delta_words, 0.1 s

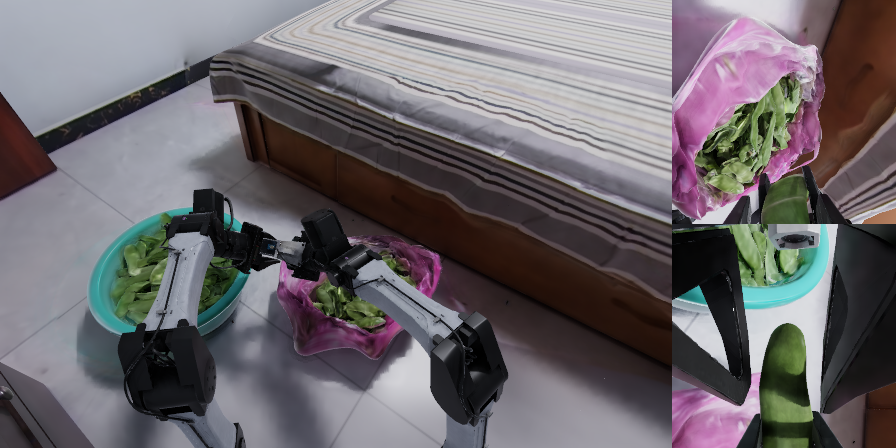R -111 657 493, -61 59 53, 20 -53 82, 28. L -141 644 488, 68 65 34, 29 -66 69, 39. Camera 890, 0 75 67, 100 0 0

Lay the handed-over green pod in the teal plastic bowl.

R up 1 near 1 close 1 L left 3 down 1 away 4 ccw 1 tipleft 1 close 1
